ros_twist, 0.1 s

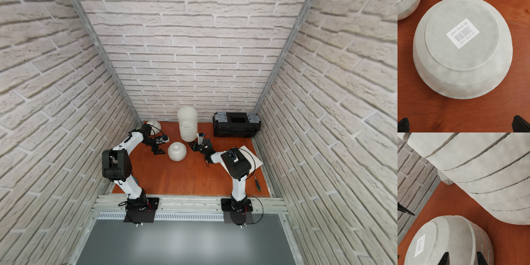R 406 13 115, 58 78 -25, 49 -57 -66, 23. L 358 220 120, 13 -55 -83, -97 -25 1, 93. Camera -112 -50 877, 64 0 -77, 1 -100 1

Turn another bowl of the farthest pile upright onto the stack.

right_twist: {linear: {x: -0.026, y: 0.007, z: -0.066}, angular: {x: 0.09, y: -0.15, z: -0.03}}
right_gripper: {position: 0.024}
left_twist: {linear: {x: 0.049, y: -0.020, z: -0.097}, angular: {x: -0.02, y: -0.20, z: 0.07}}
left_gripper: {position: 0.093}
